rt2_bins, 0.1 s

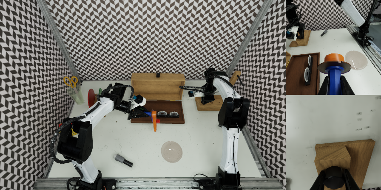R 488 -331 68, 7 -1 -100, 100 -6 7, 31. L 301 48 211, -16 -93 -33, -99 17 -1, 21. Camera -119 57 879, 63 1 -77, 0 -100 -2

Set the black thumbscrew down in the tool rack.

0 128 129 128 129 128 128 93 128 128 128 128 128 128 255
